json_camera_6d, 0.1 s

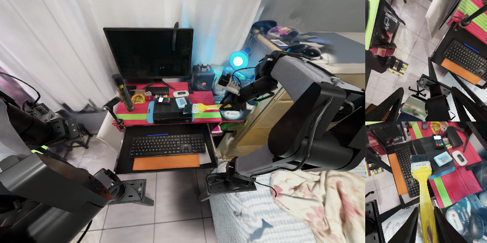R 176 -72 524, -60 30 74, 29 -78 55, 32. L -379 76 382, -14 48 86, 82 -43 37, 92. Camera 570, 4 -61 -79
{"right": {"position": [0.176, -0.072, 0.524], "rotation": [-0.749, -0.542, -0.380, 0.289, -0.784, 0.549], "gripper": 0.032}, "left": {"position": [-0.379, 0.076, 0.382], "rotation": [-0.556, -0.760, 0.338, 0.820, -0.435, 0.372], "gripper": 0.092}}

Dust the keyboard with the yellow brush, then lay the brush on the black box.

{"right": {"position": [0.131, -0.059, 0.481], "rotation": [-0.828, -0.489, -0.273, 0.312, -0.807, 0.501], "gripper": 0.000}, "left": {"position": [-0.379, 0.075, 0.382], "rotation": [-0.554, -0.761, 0.338, 0.821, -0.434, 0.371], "gripper": 0.092}}
